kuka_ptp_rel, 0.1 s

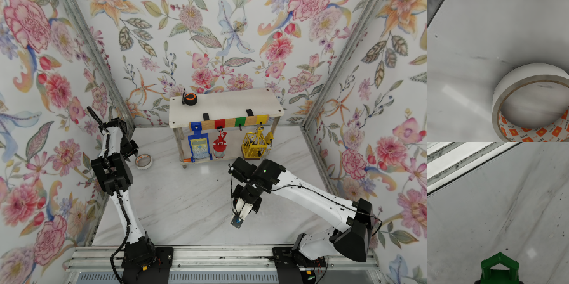R joints 51 84 78 -75 -17 -99, 133 -56 180, -15 29 -95, 49 85 18, 22. L joints 20 138 129 -79 0 -21, 446 471 78, 5 1 -100, 65 -76 2, 36. Camera -110 31 878, 64 1 -77, 0 -100 -1

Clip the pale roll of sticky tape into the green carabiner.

R: GRIP(0.0)
L: PTP_REL {A1 0.05, A2 -0.13, A3 -0.30, A4 0.16, A5 0.12, A6 -0.11}
L: GRIP(37.2)
